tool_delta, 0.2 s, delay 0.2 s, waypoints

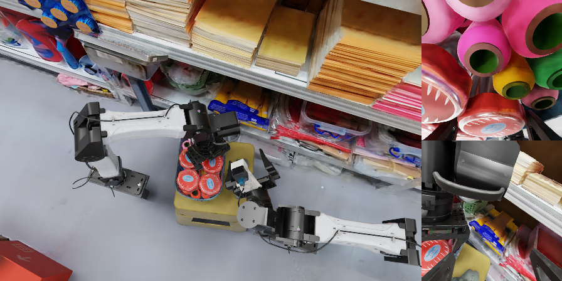R 92 712 201, -19 20 96, 88 -40 26, 88. L -5 831 232, 14 97 -20, 83 -1 55, 74. Camera 705, -1 94 34, 100 1 0

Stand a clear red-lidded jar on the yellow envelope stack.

R504497496502503500499 L500498500501500499452
